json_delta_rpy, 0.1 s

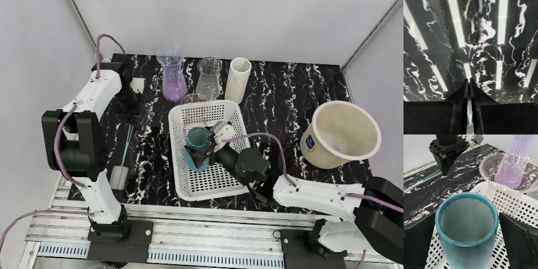R 255 78 203, 64 77 -3, 77 -64 0, 85. L 359 316 95, 10 -3 -99, -7 -100 2, 1. Camera -38 57 810, 45 1 -89, 6 -100 2

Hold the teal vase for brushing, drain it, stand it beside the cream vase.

{"left": {"position": {"x": -3.6, "y": -3.5, "z": 10.6}, "rotation": {"roll": -0.7, "pitch": -1.2, "yaw": -0.6}, "grip": 0.00}}
